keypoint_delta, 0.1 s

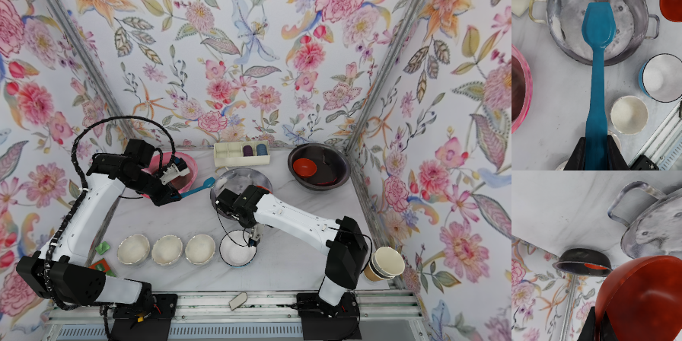R 50 669 386, 39 73 57, -88 10 47, 6. L -264 617 403, 40 89 23, 64 -9 -76, 19. Camera 872, 0 77 64, 100 0 0

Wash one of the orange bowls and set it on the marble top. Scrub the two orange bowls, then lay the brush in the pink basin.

R526492475464531478474526474 L500500500488502514512498485
